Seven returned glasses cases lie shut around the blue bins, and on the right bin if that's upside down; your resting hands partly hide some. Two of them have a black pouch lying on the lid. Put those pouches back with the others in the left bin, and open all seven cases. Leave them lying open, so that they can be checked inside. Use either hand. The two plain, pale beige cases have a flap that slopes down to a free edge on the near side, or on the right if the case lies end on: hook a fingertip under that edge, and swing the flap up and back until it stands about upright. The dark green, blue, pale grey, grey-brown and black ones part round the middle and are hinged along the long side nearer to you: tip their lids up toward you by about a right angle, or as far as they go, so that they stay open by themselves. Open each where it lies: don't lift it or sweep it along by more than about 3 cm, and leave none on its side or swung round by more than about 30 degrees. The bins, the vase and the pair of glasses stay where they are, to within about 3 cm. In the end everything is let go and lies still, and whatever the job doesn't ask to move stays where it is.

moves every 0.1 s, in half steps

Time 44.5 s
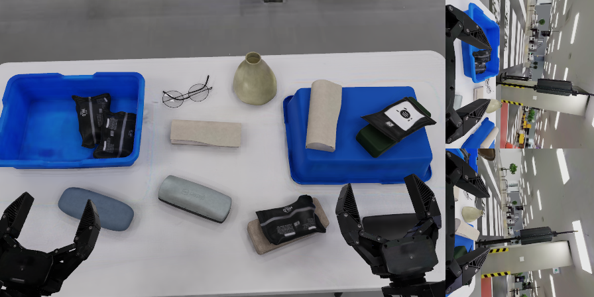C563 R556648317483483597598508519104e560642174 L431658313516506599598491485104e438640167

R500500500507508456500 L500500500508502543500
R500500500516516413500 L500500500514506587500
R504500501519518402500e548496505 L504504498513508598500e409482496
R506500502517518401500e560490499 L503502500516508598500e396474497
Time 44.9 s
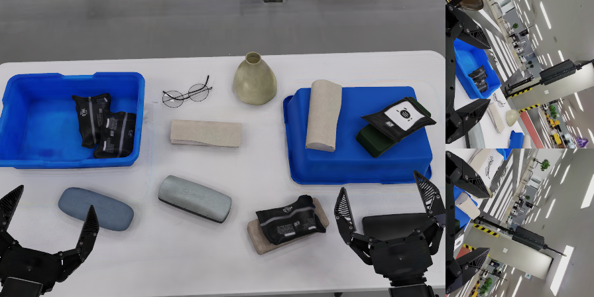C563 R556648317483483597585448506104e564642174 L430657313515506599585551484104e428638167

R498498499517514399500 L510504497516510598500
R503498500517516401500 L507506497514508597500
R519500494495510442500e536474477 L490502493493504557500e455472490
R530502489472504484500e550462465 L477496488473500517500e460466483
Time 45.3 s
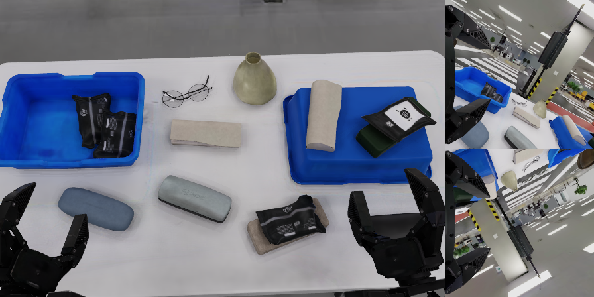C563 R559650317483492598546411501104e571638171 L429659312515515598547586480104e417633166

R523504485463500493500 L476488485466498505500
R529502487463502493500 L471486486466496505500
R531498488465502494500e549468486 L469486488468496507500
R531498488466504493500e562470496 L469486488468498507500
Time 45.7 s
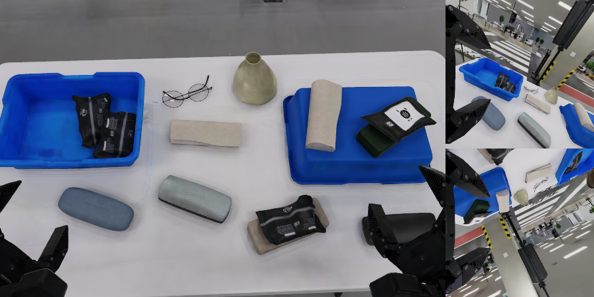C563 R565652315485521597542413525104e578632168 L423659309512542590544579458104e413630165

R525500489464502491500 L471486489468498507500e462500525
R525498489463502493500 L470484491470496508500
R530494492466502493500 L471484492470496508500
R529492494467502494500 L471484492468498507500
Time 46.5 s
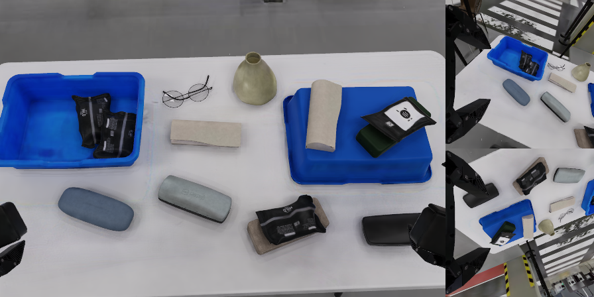C563 R577655308492572569536437569104e598633186 L410657302502582557541552425104e389628189

R516494502484500495500 L481494499482498504500e469490554
R515496503485500497500 L486492502488500503500
R519506494475502497500 L484498491478498504500
R520498500479502495500e533490561 L479494495479498505500
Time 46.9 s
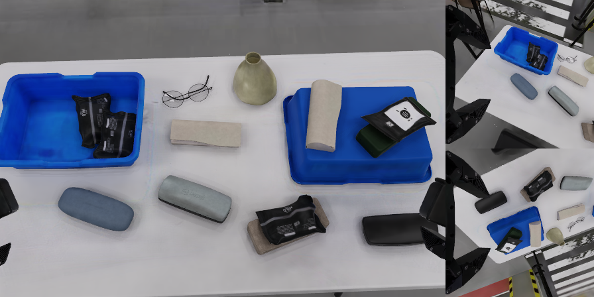C563 R581656307495581559535447577103e606631197 L407657301500589546541542419104e382624199

R510498503490502497500e514498532 L488496499490500503500
R509500501491502499500 L496500502
R512502497485500497500 Le486478505
R516500499484500495500 Le484476505
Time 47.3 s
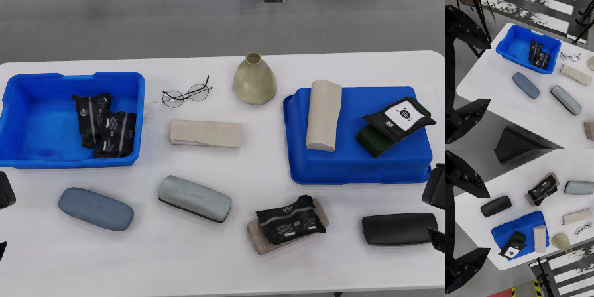C563 R583656306497587548534456583103e611628205 L405656301499590543540539417104e379619202

R516500499485502497500
R513502499490502497500e538456533
R507500500e529466518
R504500498
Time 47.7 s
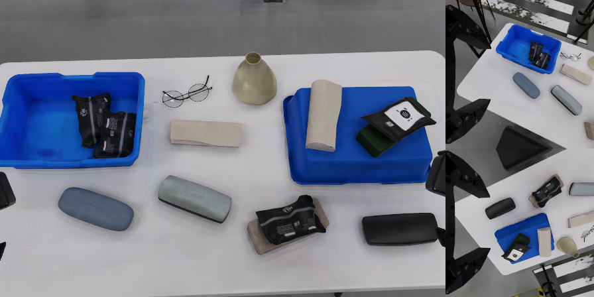C563 R585656306499590543535460585103e616623210 L405656301499590543540539417104e378619202

hold
hold
hold
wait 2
R498502506505508504500 L529508501499500494500
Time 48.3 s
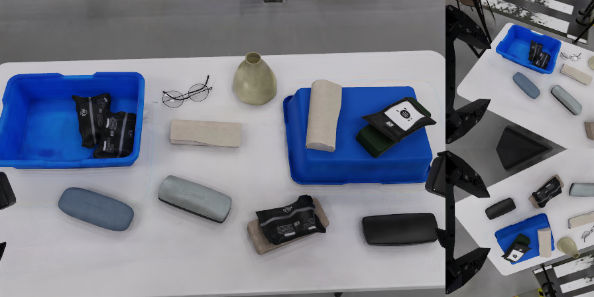C563 R585656306499590544536460584103e615623209 L406657301499591542541539417104e378618203

R498502513513514507500 L558516502497502490500
R495502516517516510500 L571518504498506489500
R495504514517516510500 L573516506498506489500
R495506514516516509500e475526484 L574518504498504489500
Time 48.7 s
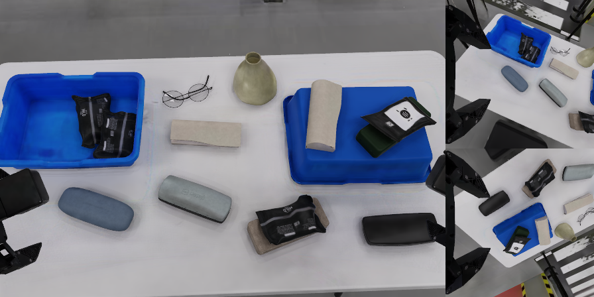C563 R585657310499584554548452574103e610629206 L420660301507591541542534416104e379621211

R495506514516516509500e472528487 L573518506498506489500
R495504514516516509500 L575520505499506487500
R496506512515516511500 L573520506498504489500
R495504514515516511500 L571520504497504488500
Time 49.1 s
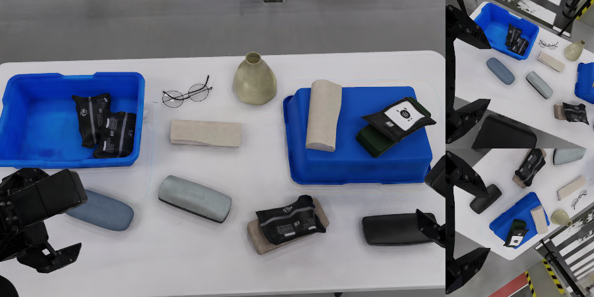C563 R585657313501577564559448561103e602636203 L435664302517590539542530414104e383626218

R495506514515516511500 L571518507497504488500e536540529
R494504515516516512500e434542482 L570520506498504489500
R495504514516516512500e430542481 L572522503498504489500
R499506514513518512500 L571520504498504489495
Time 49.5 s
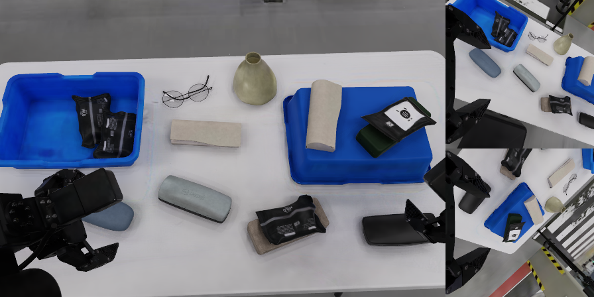C563 R584658316504569572570447547103e590643199 L449668303525589537542525413104e391634224

R498506516512518514500 L573520506497504488495
R497504518515516513500 L571520504497504488500
R497504518513516512500 L570520506498504489500
R501508516512518514500 L571520504498504489500e559540501
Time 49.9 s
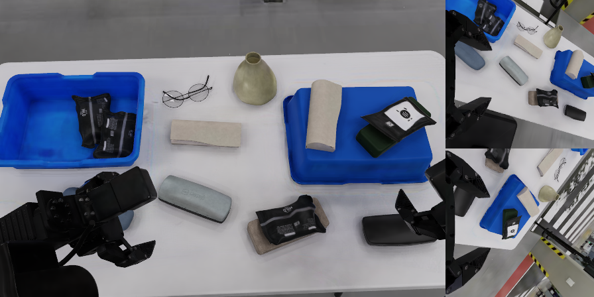C563 R583659320507562578580450532103e578648197 L464672304534587535542520411099e400640227

R497506518512518514500 L571520504498504489500e562540496
R498506516512518514500e463510500 L570524502497504488500
R496504519512516514500e472508502 L569522503498504489500
R500502517511516513500 L572522500497504488500
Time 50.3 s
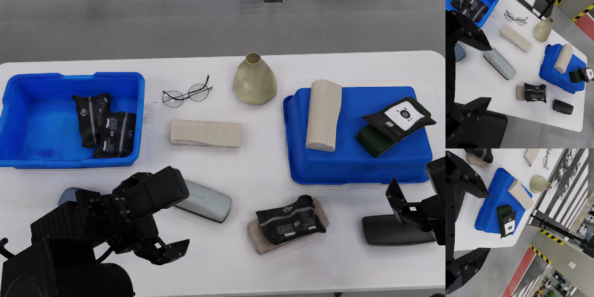C563 R583660323512555583588456517103e569651197 L478675305542584534541515410099e411647226

R499504519511518515500 L572522500497504488500
R498504520511518515500 L570522502495504489500
R498504520509518514500e476506512 L572522500495504489500e567524486
R498504520509518514495e488504516 L572520503498504489500e566520484
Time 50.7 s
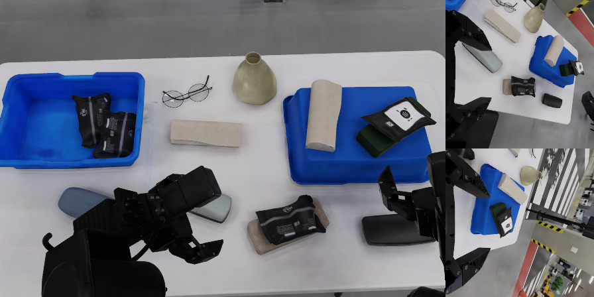C563 R582661327517550585594465502103e559653199 L493679306550581531539510409099e423652225

R499502522508518513495 L570522502497504488500
R498506520507518515495 L568520502497504488500
R496504522505518516500 L568520502498504489500
R500504520504520515500 L569522503498504489500
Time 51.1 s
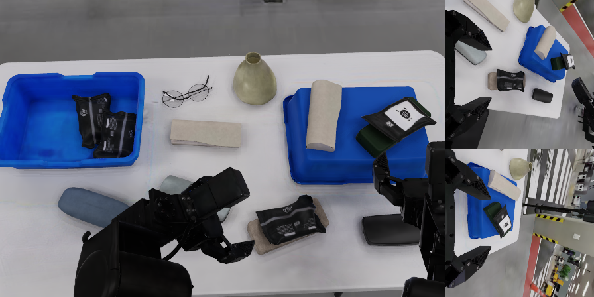C563 R581662331523549584596476487098e556654203 L508683307558576528537506407099e433654223

R501502523505520514500 L570522502495504489500e526502512
R501504523504520515500 L569522503495504489500e520500517
R502506521502522514500 L568518505498504489500
R504504522501522513500 L570518502498504489500
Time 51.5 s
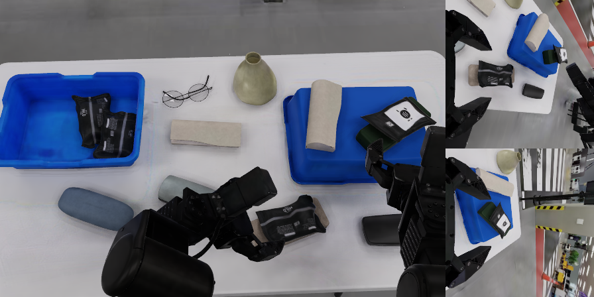C563 R581663335531550581595487472098e556654210 L522687308565572526535501407099e439654224

R500506527498524516500 L540514499497502493500e504498515
R502506531497530518500 L513506499e480496520
R503506534495532516500 L498500503
R501506536495534516500 L503496500
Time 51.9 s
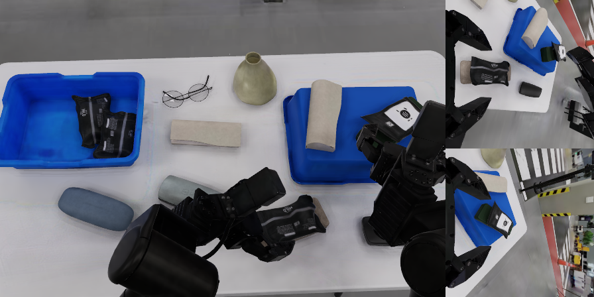C563 R580665339539556573589497454098e556655220 L525688308566571525535500406099e439654226

R501506536494534515500
R497510535491532513500 Le480496518
R497504525495518506500 Le478494521
R494502523495514506500
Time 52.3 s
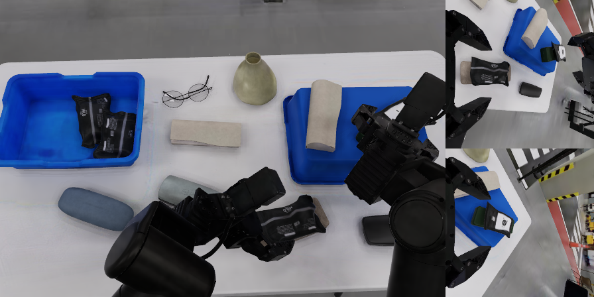C563 R580667345549564559576502435098e556653233 L525688308566571525535500406099e436654228

R499506519493520507500e506488546
R495502524494520505500
R499502514496510502500 Le480494518
R495500514498508503500 Le478494521
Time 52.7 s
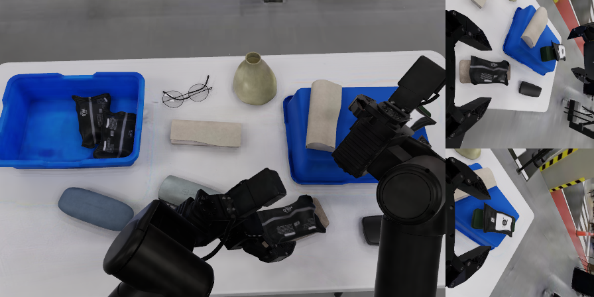C563 R579667348553567552569501428098e555651239 L526688307567570524535499406099e435653229

R501502513496514502500e508488530
R494502518495516504500e506486536
R497502518493516503500
R499500514496512502500
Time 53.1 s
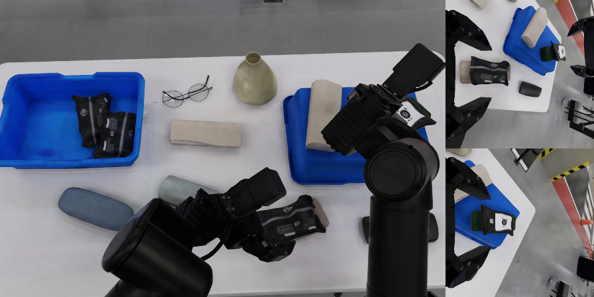C563 R579668351557570543560500420098e555649245 L525688307566571524535500406099e434653230

R497500508 Le485494514
Le486496512
hold
hold
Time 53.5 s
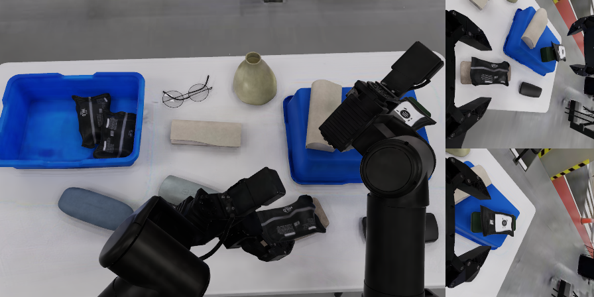C563 R579669351557570542559500419098e554648246 L525688308566571525535500406099e432652232

hold
hold
hold
hold
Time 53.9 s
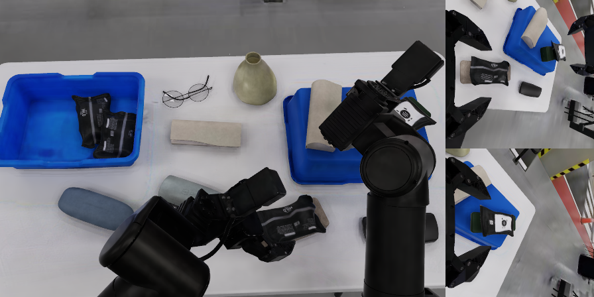C563 R579668351557570542559500419098e554648247 L525688307566571524535500406099e432652232

hold
hold
R510526510500506500500 L505528506500502500500
R523552519500510500500 L510554510500504500500
R523560519497510500500 L509564509499504502500
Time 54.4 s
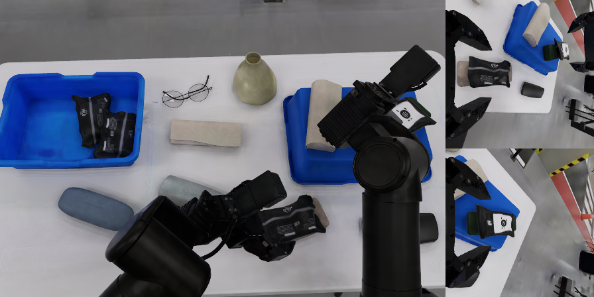C563 R582675354559570539555501416098e555648247 L527695309567570524533500406099e433652232

R524554515497506500494e533494509 L516558509499502502494e503496512
R523552516500500500494e543496506 L523554509499500502494e507496517
R520532507500498497494 L514532505500502500493
R506518502498500499492 L510518500498502499492
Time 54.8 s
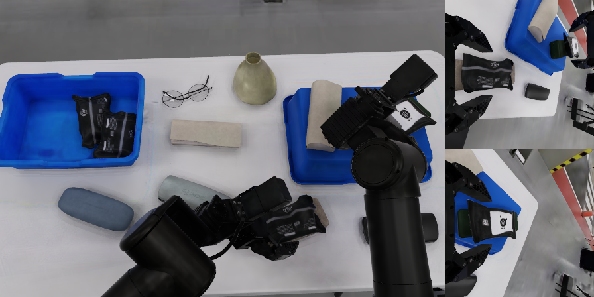C563 R586683356560570538554500416093e560647249 L530703310567571523532500405093e433652234

R506516505500500500494 L508516503500500500494
R505512504500500500488e520496502 L506510502500500500488
R504504501500500500488e519498501 L503504500500500500488e494496508
R503498500498498499488 L503500500500500500488e494496508
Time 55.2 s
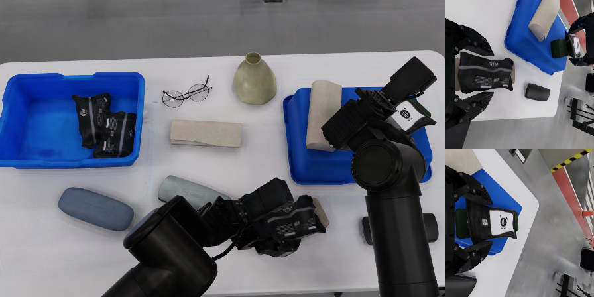C563 R586685357560571538553500415079e562647249 L531705311567571523532500405079e434652235

R500500500500500500488 L499500502500500500488
R502498501500500500488 L500500500500500500488
R502498501500500500488 L500500500500500500488
R500500500500500500488 L500500500500500500488
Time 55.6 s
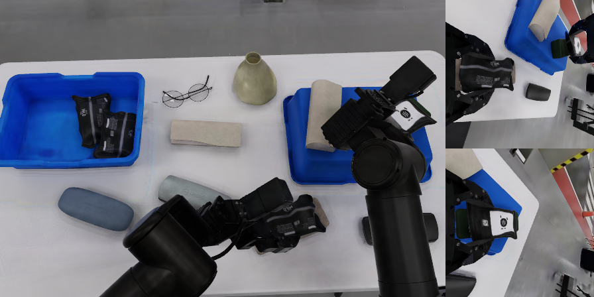C563 R586685357560571538553500415068e562647249 L531705311567571523532500405066e433652235

R500500500500500500488 L500500500500500500488
R500500500500500500494 L500500500500500500488
R500502500500500500494 L500500500500500500488
R500500500500500500494 L500500500500500500494
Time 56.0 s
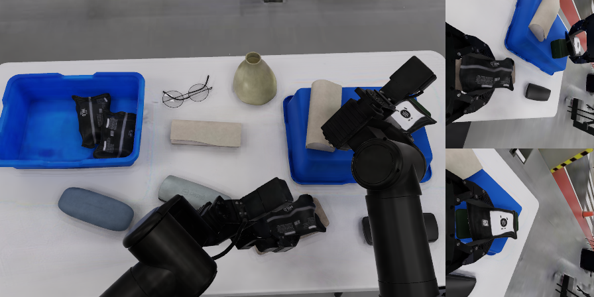C563 R586685357560571538553500416068e562647249 L531705311567571523532500405064e433652235

R500500500500500500504 L500500500500500500494
R500486500 L500486500500500500494
R501470498 L500470500500500500504
R500450503 L502450501
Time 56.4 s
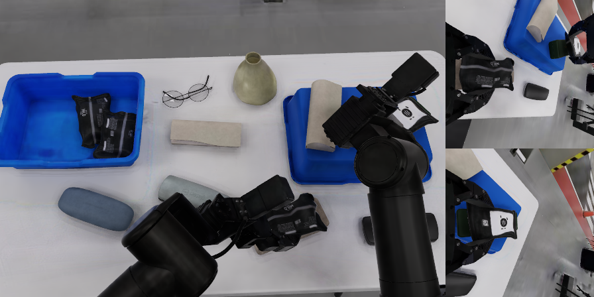C563 R586683356560571537554500416068e562647249 L531702310567571523532500405064e433651235

R502438504 L502440501
R502456504e517492510 L502460504e490492520
R502482504e516496505 L502486504e489494515
hold
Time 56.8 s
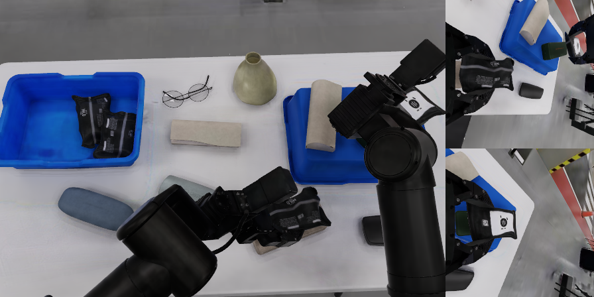C563 R586675357560571538553500415068e564645251 L531695311567571523532500405064e432650238

hold
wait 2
R486500495500488500500 L471498513500492500500
R471502489500478500500 L444494526500484500500
R467506484501474498500 L434494534500482500500
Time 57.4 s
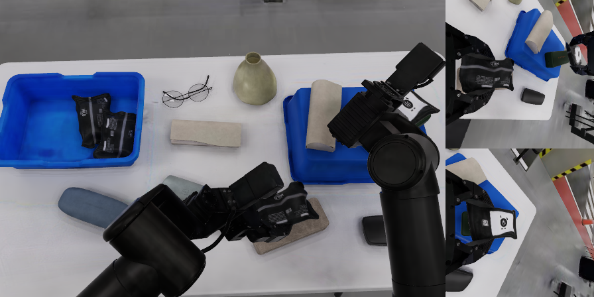C563 R583675356555571544562501421068e566647248 L524694314565571527539500408064e429650236

R466506483500474500500 L438492531500482500500
R467504481498474499500 L434492534500482500500
R466504483501474498500 L435492532501482498500e471496489
R466506483500474500500 L432494532500482500500e473496490
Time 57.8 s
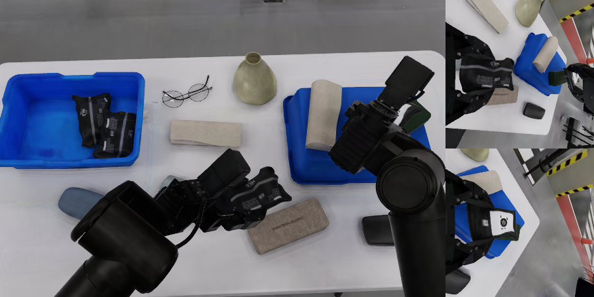C563 R575676353546570554576501435068e571648241 L510693321561571536550500414064e424650234

R464506481498472499500e536500474 L433494531500482500500
R467502484500472500500e538498475 L437492533501482498500
R466506483500474500500 L433494531500482500500
R466506483500474500500 L432494532500482500500
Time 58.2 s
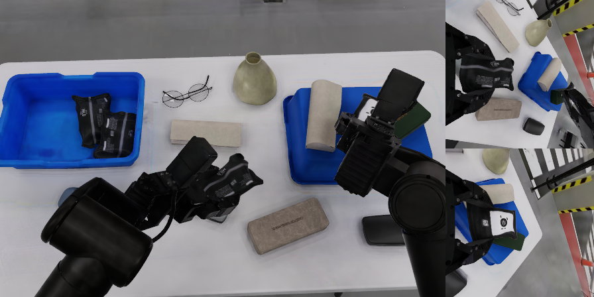C563 R568676350535571562587501451068e578648237 L497692327556571543561500421064e421650231

R464506481498474499500 L434492534500482500500
R467504481500474497500 L432494532500480500500
R464506481500472500500 L434492534500480500500
R467506481500474500500 L433494531498482499500e487496498
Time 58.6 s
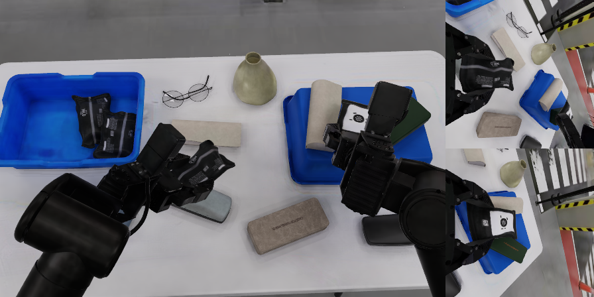C563 R561677347522570567595501468068e583647233 L483691334550571550571500430064e420650230

R467504481500474500500 L435494532501482498500e486496499
R462506480498474499500 L429496533500482500500
R465506480500474497500 L433496531500482500500
R464506481500472500500 L431496534500482500500
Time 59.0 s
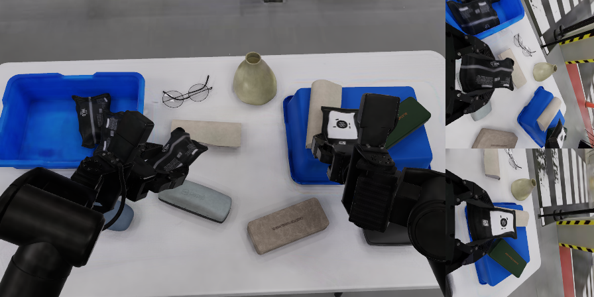C563 R554678343509570571599500487068e589645231 L469690340543571556579500439064e418649230

R467506481500474500500 L432496532500482500500
R467504481498474499500 L434496534500482500500
R462506480498472499500 L434496534500480500500
R465504484501474498500 L434496534500480500500
